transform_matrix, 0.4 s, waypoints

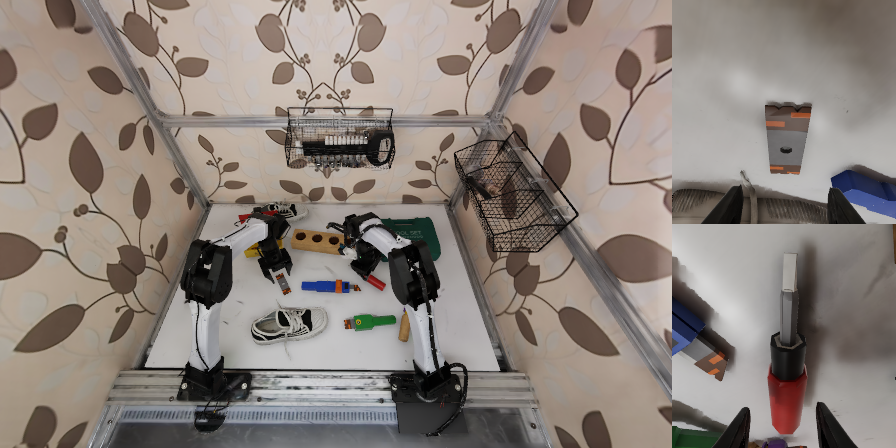R 352 -159 51, -13 -16 -98, 80 -60 -1, 45. L 340 156 52, -23 -13 -96, 50 -87 -1, 54. Camera -123 -57 912, 63 1 -77, 1 -100 -1
right matrix: 0.583 0.802 -0.127 0.352 0.787 -0.597 -0.157 -0.159 -0.202 -0.009 -0.979 0.051; gripper: 0.045
left matrix: 0.835 0.499 -0.232 0.340 0.483 -0.867 -0.125 0.156 -0.263 -0.007 -0.965 0.052; gripper: 0.054

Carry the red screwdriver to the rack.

right matrix: 0.586 0.802 -0.112 0.354 0.789 -0.597 -0.146 -0.160 -0.184 -0.002 -0.983 0.021
left matrix: 0.844 0.486 -0.226 0.339 0.470 -0.874 -0.124 0.156 -0.258 -0.002 -0.966 0.012
